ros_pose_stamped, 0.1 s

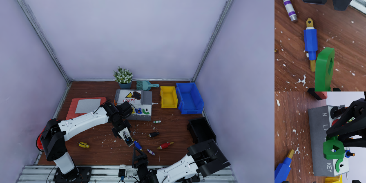R 82 -48 119, 89 40 -23, 30 -12 95, 66. L 169 -1 126, -22 -32 -92, -53 83 -16, 21. Camera -117 -69 877, 64 1 -77, 0 -100 -1
right_pose: {position: {x: 0.0816, y: -0.0481, z: 0.1185}, orientation: {x: 0.497, y: 0.606, z: 0.557, w: 0.274}}
right_gripper: {position: 0.0663}
left_pose: {position: {x: 0.1689, y: -0.0010, z: 0.1258}, orientation: {x: 0.262, y: -0.945, z: 0.126, w: 0.153}}
left_gripper: {position: 0.0206}

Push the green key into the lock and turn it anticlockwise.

right_pose: {position: {x: 0.0809, y: -0.0484, z: 0.1186}, orientation: {x: 0.497, y: 0.607, z: 0.557, w: 0.274}}
left_pose: {position: {x: 0.1618, y: -0.0050, z: 0.1117}, orientation: {x: 0.242, y: -0.949, z: 0.099, w: 0.176}}
left_gripper: {position: 0.0095}
